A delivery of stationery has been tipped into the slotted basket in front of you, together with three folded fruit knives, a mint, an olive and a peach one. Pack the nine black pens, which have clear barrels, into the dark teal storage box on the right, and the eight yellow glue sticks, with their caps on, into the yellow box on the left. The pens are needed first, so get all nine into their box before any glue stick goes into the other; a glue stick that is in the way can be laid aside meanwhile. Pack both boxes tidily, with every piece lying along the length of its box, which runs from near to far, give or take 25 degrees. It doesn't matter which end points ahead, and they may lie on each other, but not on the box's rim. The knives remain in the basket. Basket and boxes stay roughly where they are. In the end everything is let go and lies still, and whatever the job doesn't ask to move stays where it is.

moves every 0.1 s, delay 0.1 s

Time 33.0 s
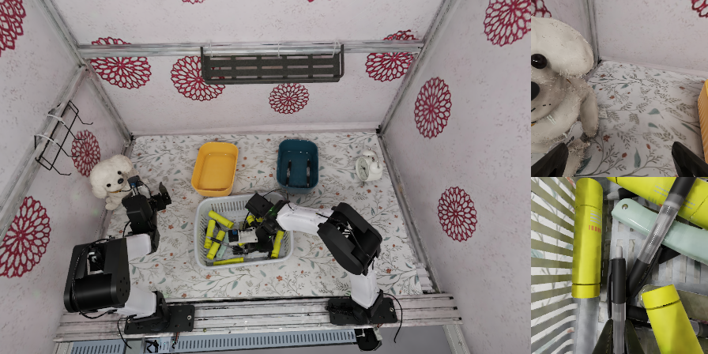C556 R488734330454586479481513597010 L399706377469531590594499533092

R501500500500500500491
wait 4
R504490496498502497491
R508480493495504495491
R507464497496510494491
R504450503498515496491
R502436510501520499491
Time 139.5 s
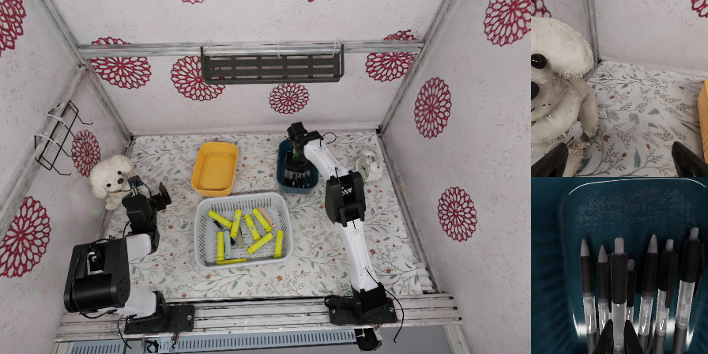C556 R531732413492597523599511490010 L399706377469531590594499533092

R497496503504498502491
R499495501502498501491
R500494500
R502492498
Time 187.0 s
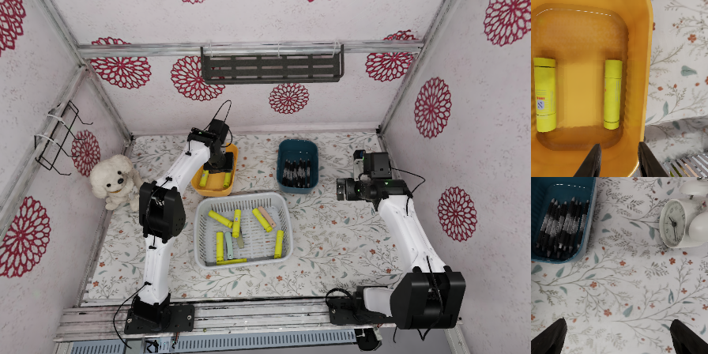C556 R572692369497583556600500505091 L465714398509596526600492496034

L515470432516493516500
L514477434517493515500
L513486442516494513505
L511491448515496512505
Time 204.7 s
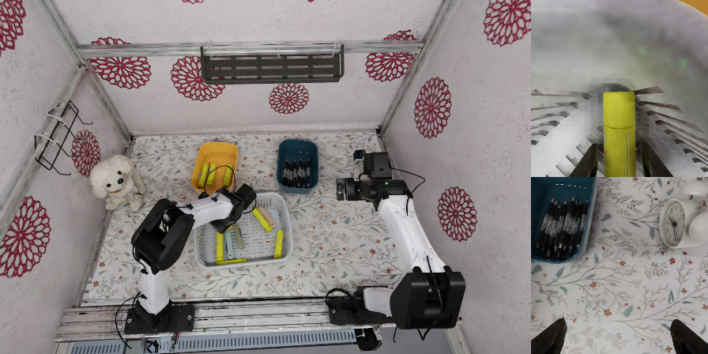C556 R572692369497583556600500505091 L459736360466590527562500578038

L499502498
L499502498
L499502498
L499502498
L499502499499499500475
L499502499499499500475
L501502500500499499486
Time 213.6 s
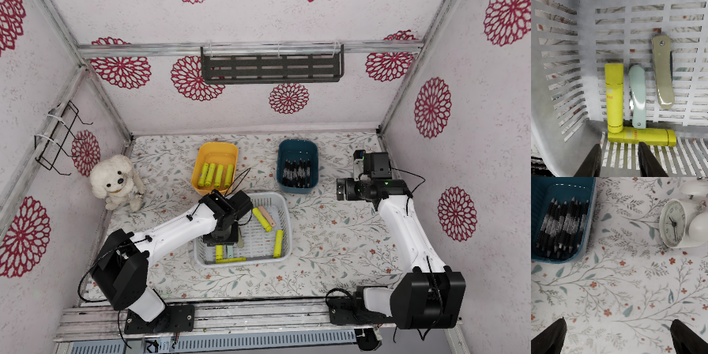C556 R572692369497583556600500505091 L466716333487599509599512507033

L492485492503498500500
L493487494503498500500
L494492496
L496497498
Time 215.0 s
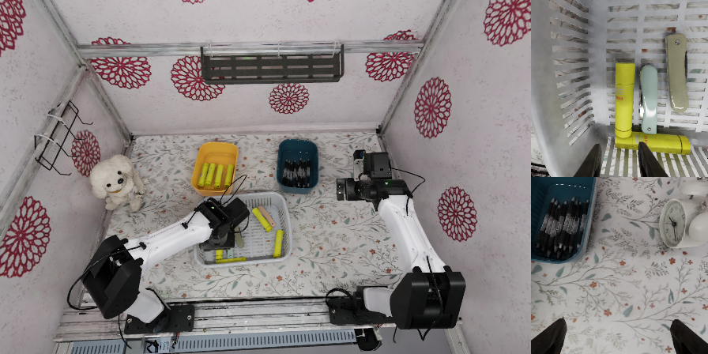C556 R572692369497583556600500505091 L462720331485598515599514509033

L505527510509502497500
L508520513507501496500
L508518513506501496500
L506518513504501497500
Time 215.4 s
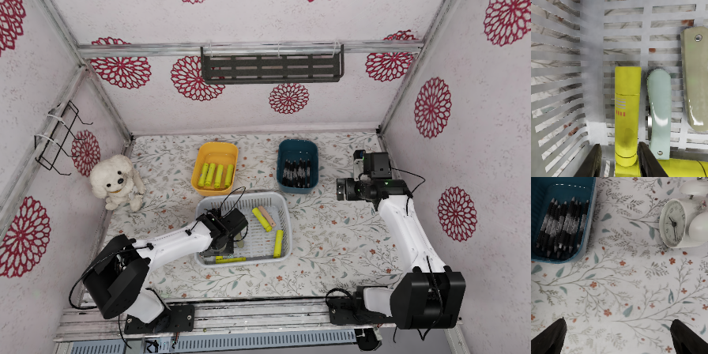C556 R572692369497583556600500505091 L461729331486597521599513509033

L503521511
L501519509501501500500
L499517508
L500511508500501500500
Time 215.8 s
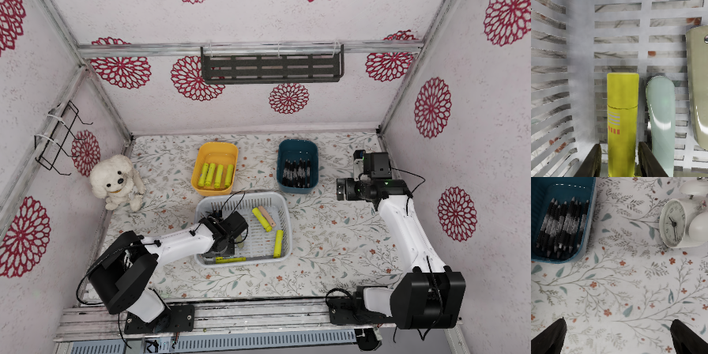C556 R572692369497583556600500505091 L462734332486597522599512509033

L500508506
L501505506
L501504505
L501504504
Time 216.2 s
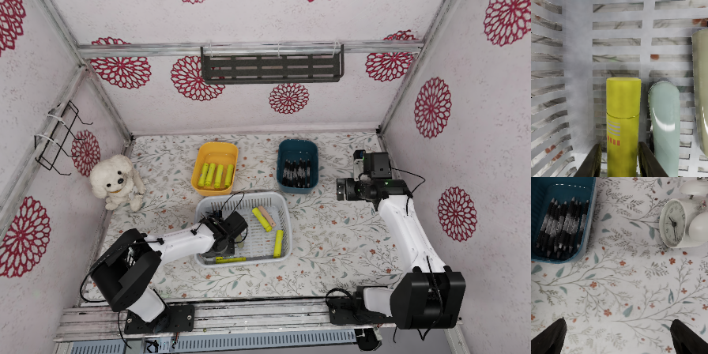C556 R572692369497583556600500505091 L461735333487597522599512509033

L500504504
L500503503
L501502502
hold
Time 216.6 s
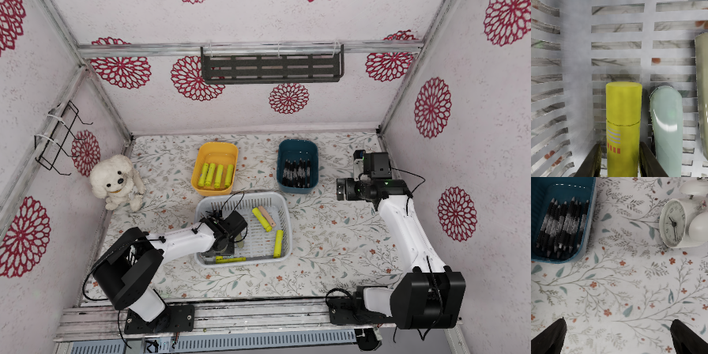C556 R572692369497583556600500505091 L461736334486597522599512508033

hold
hold
hold
L501500500500499500480
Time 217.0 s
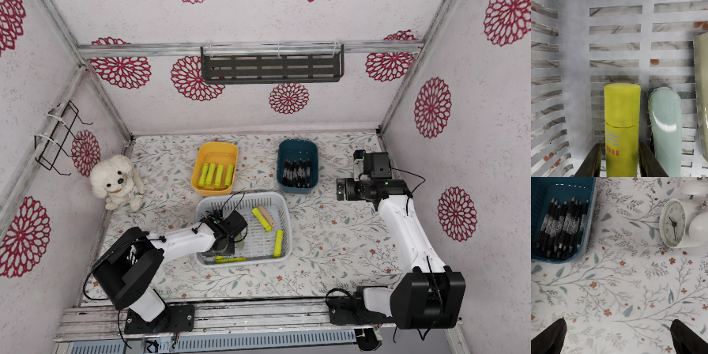C556 R572692369497583556600500505091 L461737334486596523599512508033

L501500500500499500480
L500500500500499500489
L501500500500500500491
L501499500500500500491
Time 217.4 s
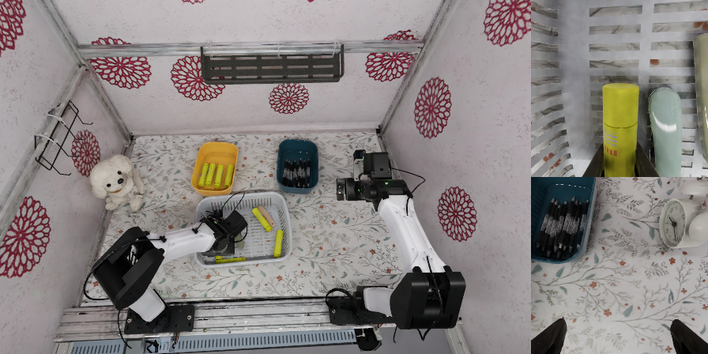C556 R572692369497583556600500505091 L461737334486596522599512508023

L501499500500500500491
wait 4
L496491499498500502490
L492482498496500504490
L493469499496501504490
L493461500496501503490
L495450502498504500490
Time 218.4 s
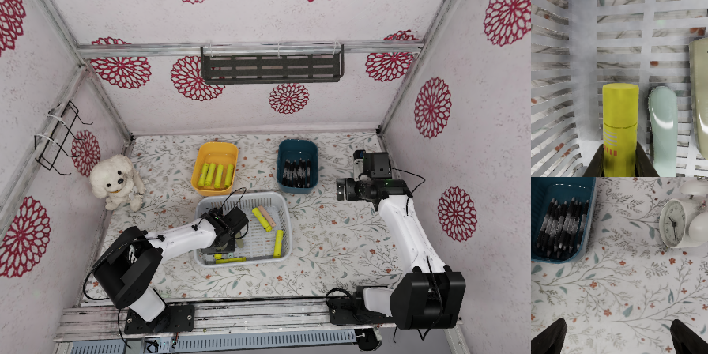C556 R572692369497583556600500505091 L461732335484597520599515508023

L497442503499506498490
L499442512500508496490
L500446521500510496490
L496459538499509496490
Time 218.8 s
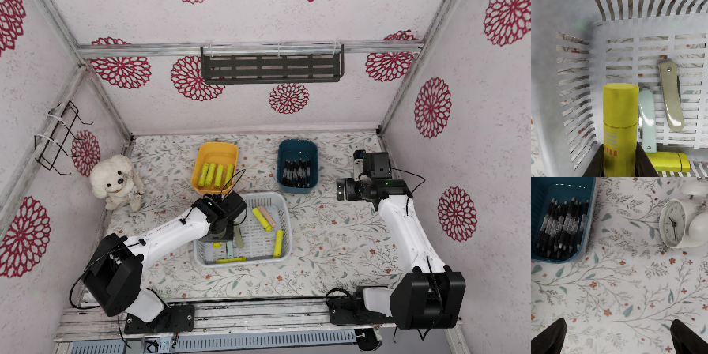C556 R572692369497583556600500505091 L462716340487597522599512505023

L493470552498509496490
L490486564496508497490
L490496568496509497490
L491502568496510496490
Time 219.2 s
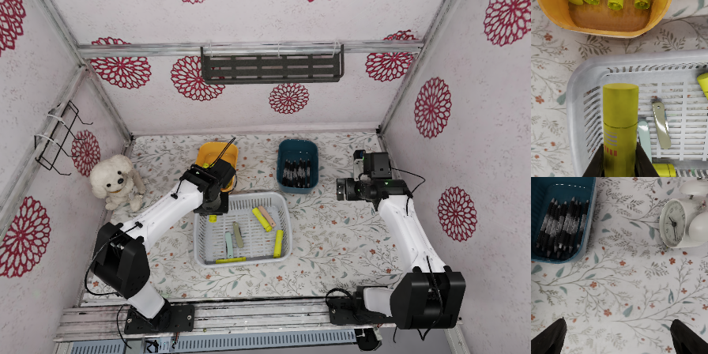C556 R572692369497583556600500505091 L458706359491597522600509503023

L492504567496510496490
L493507566495510496490
L492510564495509496490
L496510572501508494490
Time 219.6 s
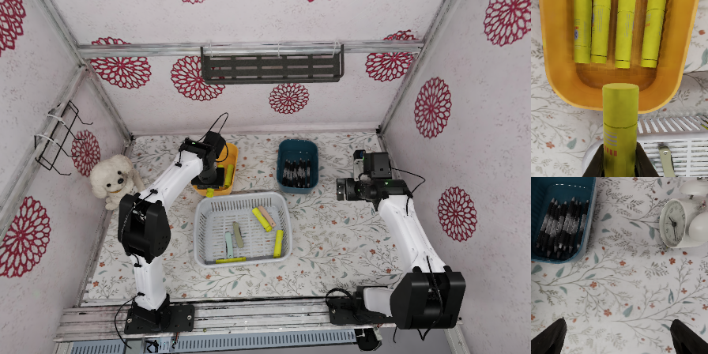C556 R572692369497583556600500505091 L453709383494598519600506498023

L500507581508507493490
L501512564509506493490
L501519543506506494490
L501526519502505496490
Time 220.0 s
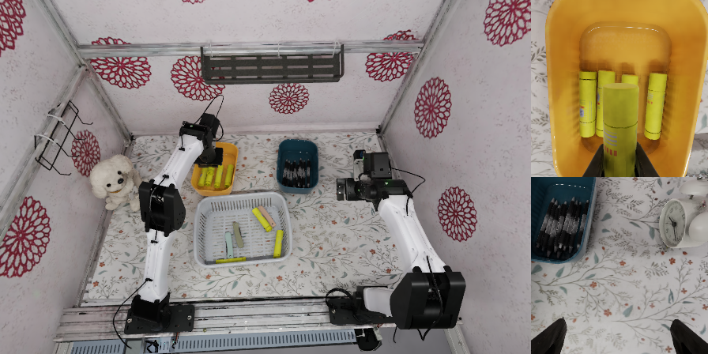C556 R572692369497583556600500505091 L451715407499597525600502496023

L504527518503504496490
L504528513502503497490
L502532506500503498490
L500530502498502498490
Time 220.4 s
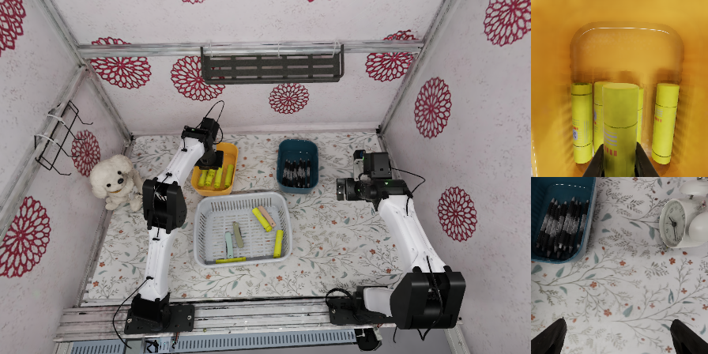C556 R572692369497583556600500505091 L450723410500597524600501494023

L500525501499502498490
L500515504
L501509504501502498490
L501504505502502498490
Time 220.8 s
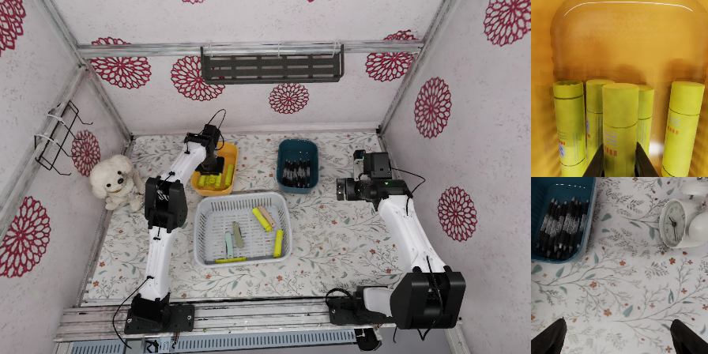C556 R572692369497583556600500505091 L450731409500598521600502493023

L501502505502502498490
L501502505502502498514
L501502504501502498508
L501502504
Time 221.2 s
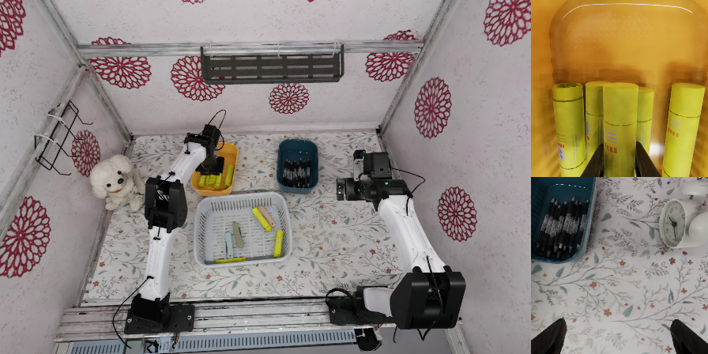C556 R572692369497583556600500505091 L450731409500598521600502493029

L501503503
L501502503
L501502503
L500502503
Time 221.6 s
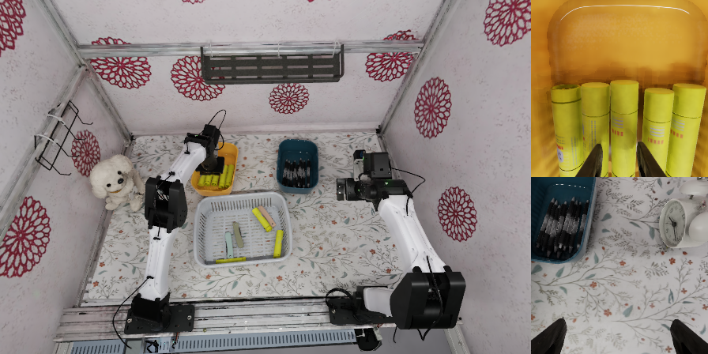C556 R572692369497583556600500505091 L450731409501598522600501492031

L500502502
L500502501
hold
hold
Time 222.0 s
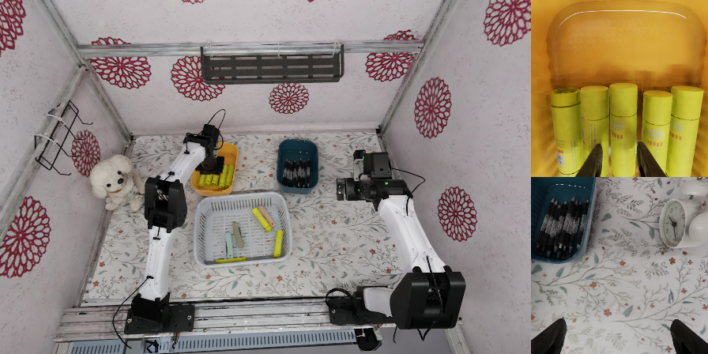C556 R572692369497583556600500505091 L450731410502597522600500491031

L499502499
hold
L499501499
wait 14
L498490493497499500500
L497480488495499501500
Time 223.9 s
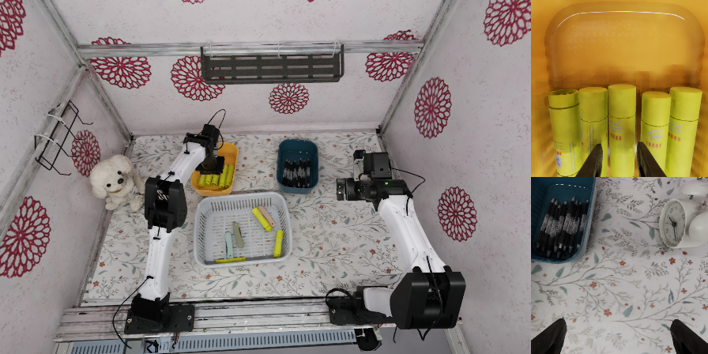C556 R572692369497583556600500505091 L451731410502597522600500491031

L499459490499500500500
L502441495504500498500
L505436494506499496500
L506432491507498495500
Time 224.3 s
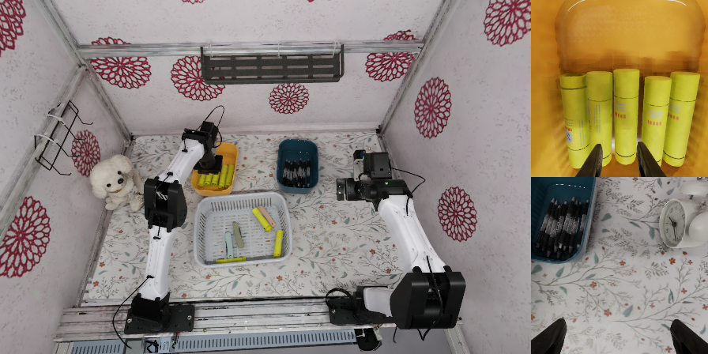C556 R572692369497583556600500505091 L449726407501599517600500492031

L518435488508498494500
L532437488509498492500
L547446472507499491500
L559455453504500490500
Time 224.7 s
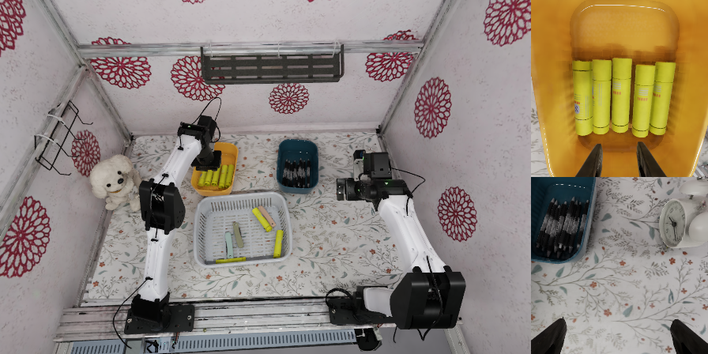C556 R572692369497583556600500505091 L452717404503598518600498495031

L563461435502501490500
L563463433503500489500
L562466438505499488500
L561471441505498488500
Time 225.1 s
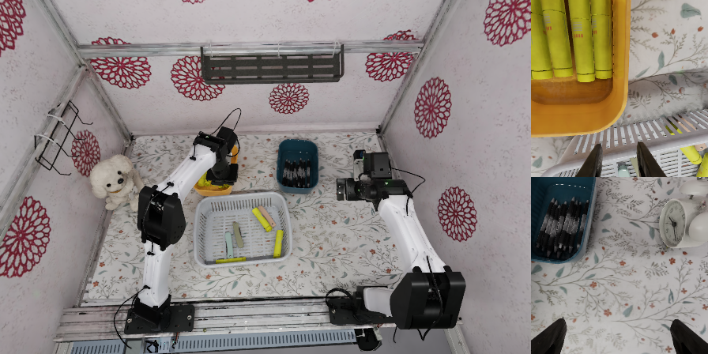C556 R572692369497583556600500505091 L470712382508599511599493491031

L561477441504498487500
L561481440504497487500
L559486438503498487500
L558489438503499487500
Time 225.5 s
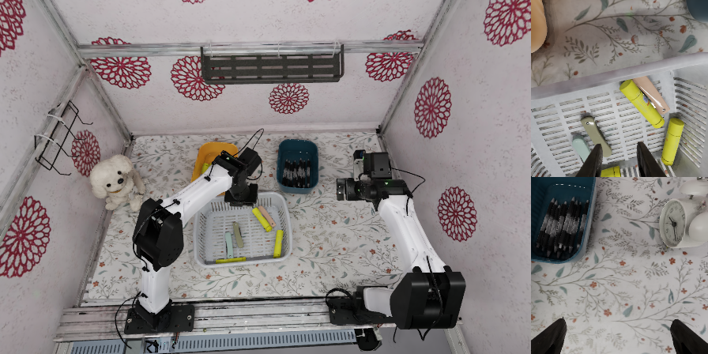C556 R572692369497583556600500505091 L488712361514599508599487490031

L551491443502500488505
L544493449502501489505
L533491462503500491500
L526488472503500492500
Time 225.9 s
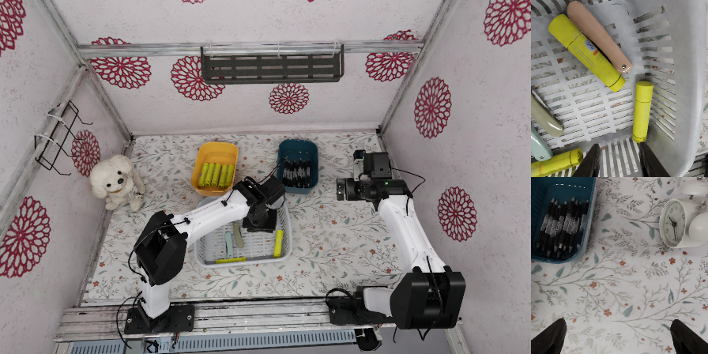C556 R572692369497583556600500505091 L503716341518598504597483485035

L518483485504499492500
L513481493504499492500
L508481496504499493500
L507480497504500493500
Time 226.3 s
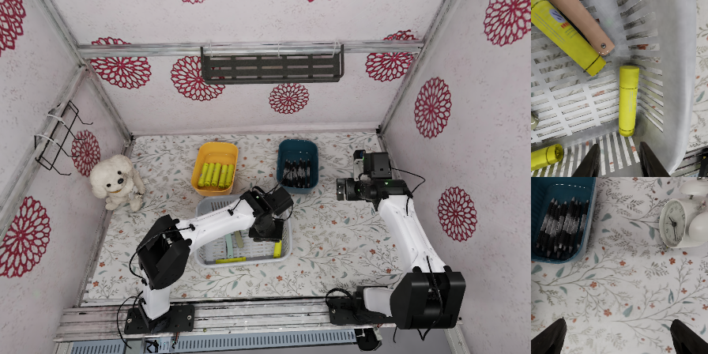C556 R572692369497583556600500505091 L507718336519598504597482486035

L506480498504500493500
L506479498504500493500
L506479498504500494500
L505481499504500494500
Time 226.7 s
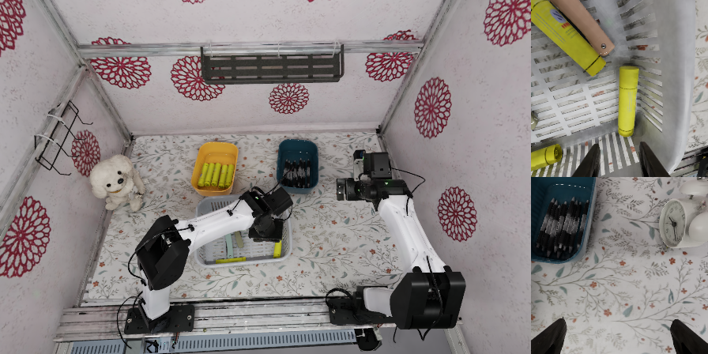C556 R572692369497583556600500505091 L507717336521598505597480486035

L504488499503500496500
L503496499
L501502499
L500503499
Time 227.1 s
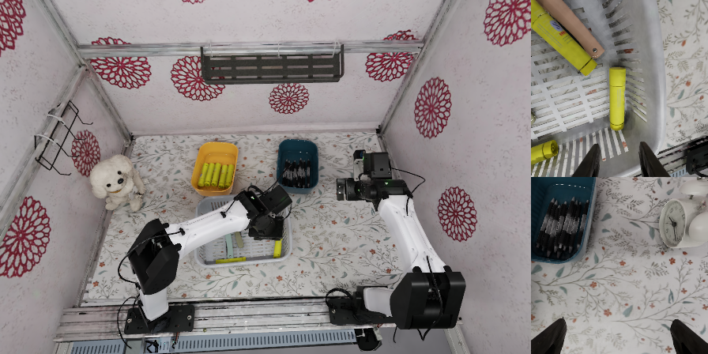C556 R572692369497583556600500505091 L509712336525596508596476486035

L499503500
L499503500
L500502500
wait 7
L505508503501500499500
L511515506502500497500
L510527505502500497500
L507535502501500499500
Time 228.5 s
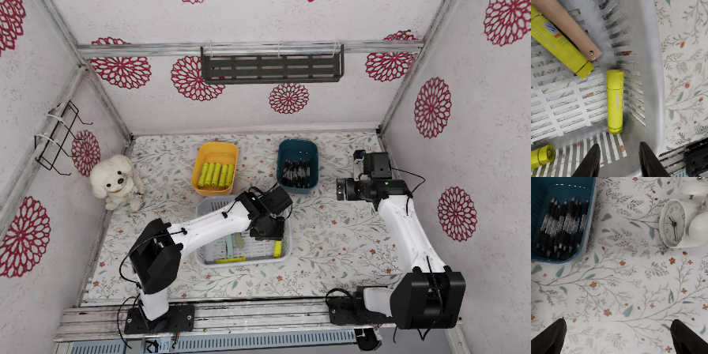C556 R572692369497583556600500505091 L510715336527596509596475485035

L505534501
L506528503500500499500
L506523503501500499500
L505521502500500500500
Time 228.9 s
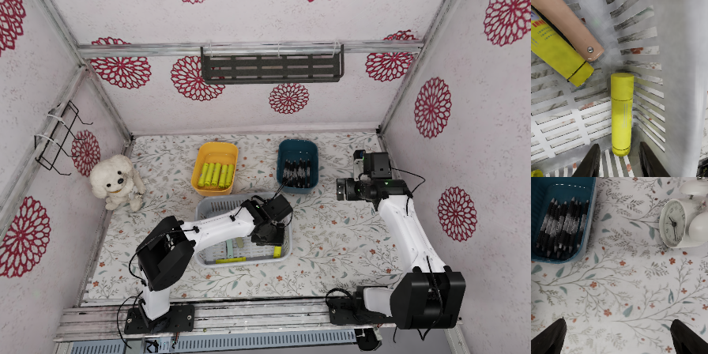C556 R572692369497583556600500505091 L510725336525596508596476485035

L503517501
L502513500
L501508500
L500505500
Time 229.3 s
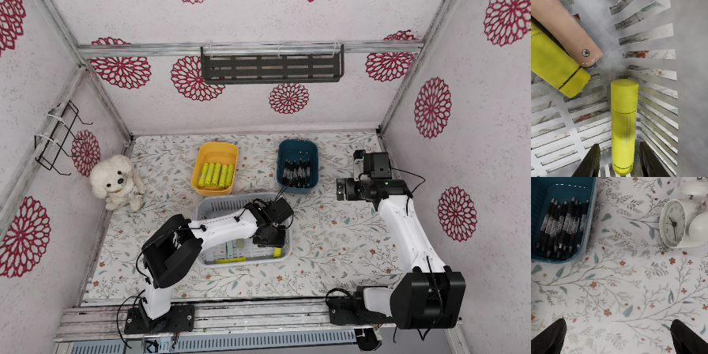C556 R572692369497583556600500505091 L511729336525596508596476485035

L500504500
L499504499
L499504499
L499504499
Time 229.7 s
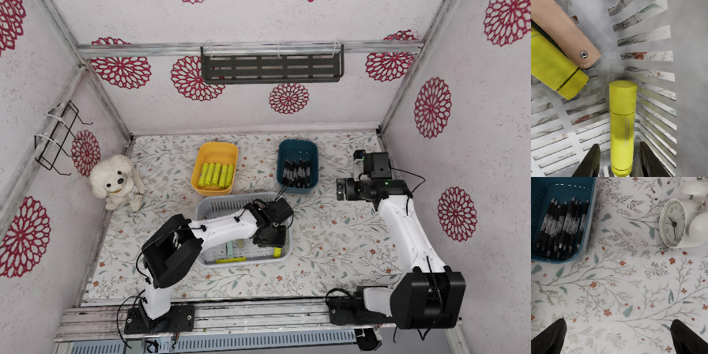C556 R572692369497583556600500505091 L511730336526596508596476485035

L499504499
L499503500
hold
hold
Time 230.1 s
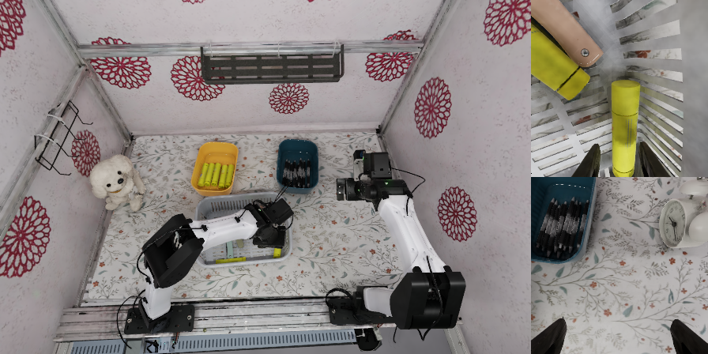C556 R572692369497583556600500505091 L511731336525596508596476485035

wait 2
L501501501
L503503501
L504505502
L504506502
L505505502
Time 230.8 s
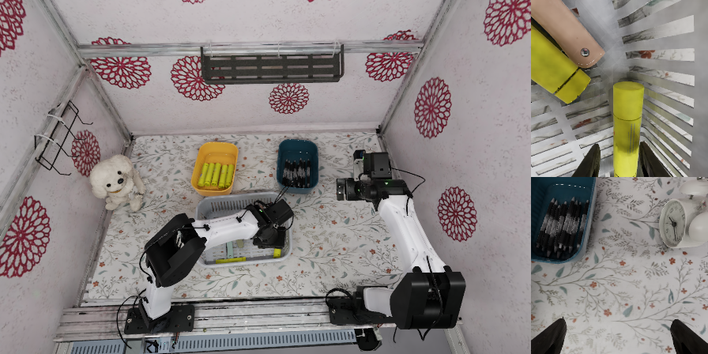C556 R572692369497583556600500505091 L511733336524597507596477485035

L506504502
L505506501
L503508500
L502506500
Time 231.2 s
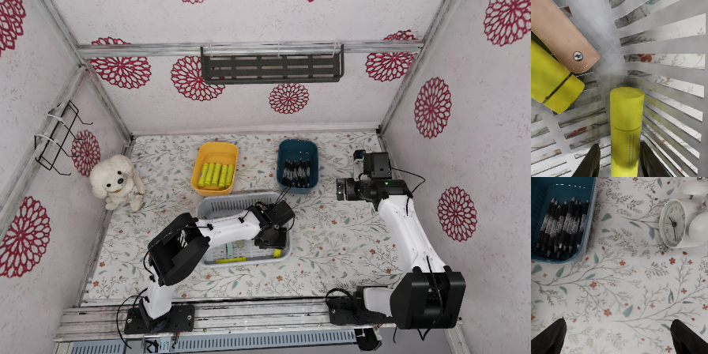C556 R572692369497583556600500505091 L512735336525597507596476485035

L502504500
L502502501
L502502501
L502502500
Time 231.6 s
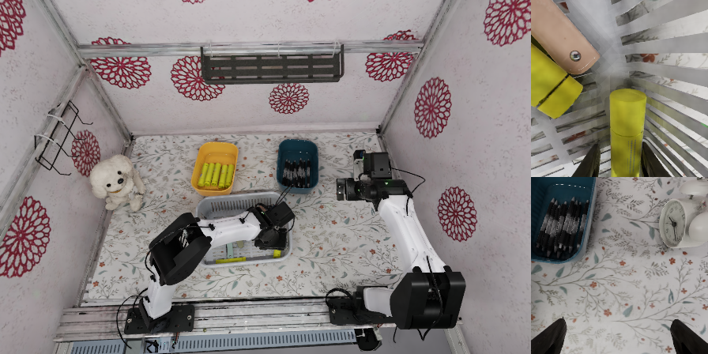C556 R572692369497583556600500505091 L512736336525596507596476485035

L501502500
L500502500
L500502500
L500502500
L500502499
L500502500
L500502500
L500502499
L499502499
L500502500
L500504500
L500505500
L500505500
L500505500
L500505500
L500505500
L500505500500500501478
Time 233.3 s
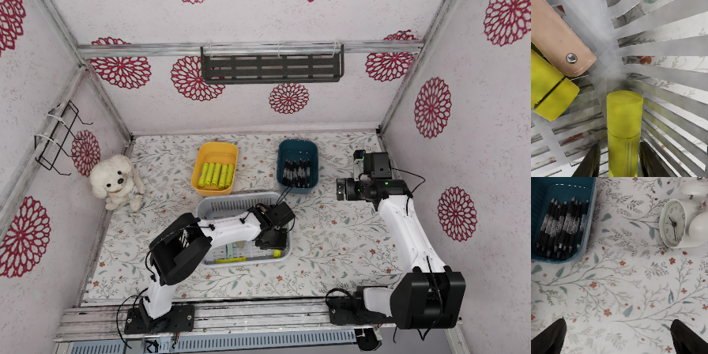C556 R572692369497583556600500505091 L513736337526596508596476485035

L500505500500500501478
L500504499499500501488
L499504499499500501490
L499504499499500501490
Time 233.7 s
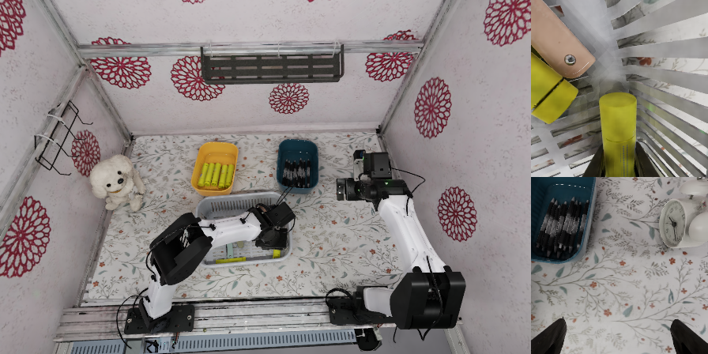C556 R572692369497583556600500505091 L513736337526596508596476485024

L499503499499500501490
L499504499
L499503499
L499504499
L499503499
L499503499
L499503499
L499503499
L499503499
L492496499498501503490
L484490499496501506490
L478478501495500508490
L475467503495500509490
L480450507498500507490
L486436510501501504490
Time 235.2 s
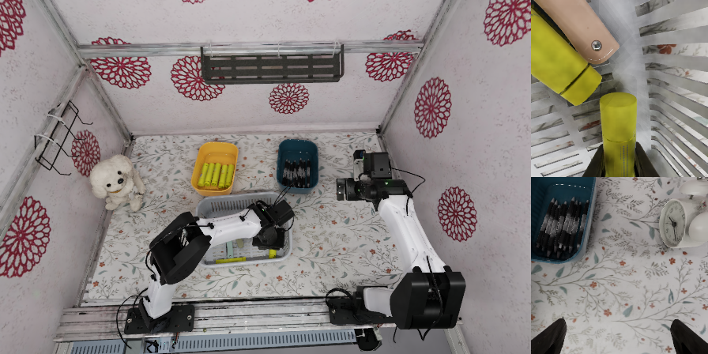C556 R572692369497583556600500505091 L509734336518598503598482487024

L490428515505504502490
L489424520507505500490
L474431534508504501490
L460440545508503502490
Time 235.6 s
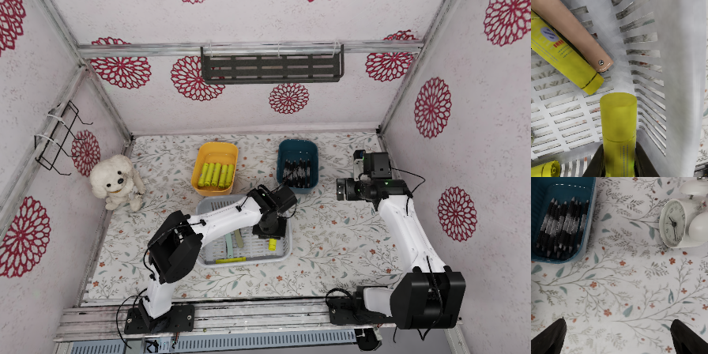C556 R572692369497583556600500505091 L509720341516599505598485484024

L445454555508502505490
L439461559508501506490
L438468560508502507490
L439475560507503508490
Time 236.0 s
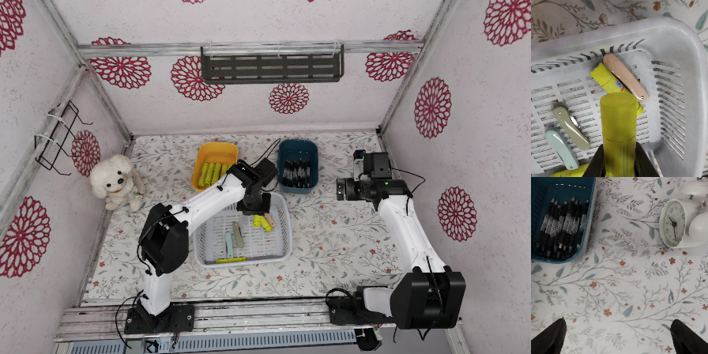C556 R572692369497583556600500505091 L493711358512599510599489487024

L439485559506503509490
L438490558505503510490
L437491555504503510490
L438490554504503510490
